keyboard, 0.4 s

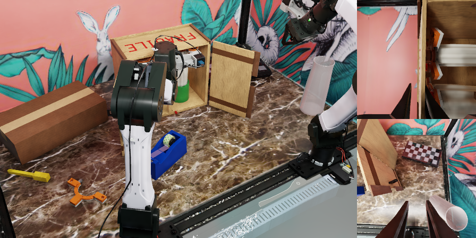R 342 518 1045, -32 80 51, 85 1 53, 36. L -36 544 1046, -1 -2 100, 0 100 2, 23. Camera 797, 0 62 78, 100 0 0

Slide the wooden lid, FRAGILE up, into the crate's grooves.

R> a47 r8 w12 q10 x33 L> a5 f10 s35 k3 q2 l3 x10
